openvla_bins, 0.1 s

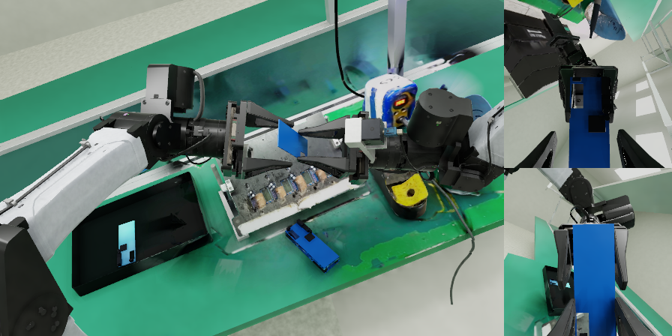R 82 -34 625, -100 -5 4, 6 -98 18, 39. L 49 -36 613, 100 8 3, 7 -98 20, 59. Camera 710, -23 -66 -72

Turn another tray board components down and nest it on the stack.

132 127 127 127 130 129 75 125 128 128 128 128 128 160
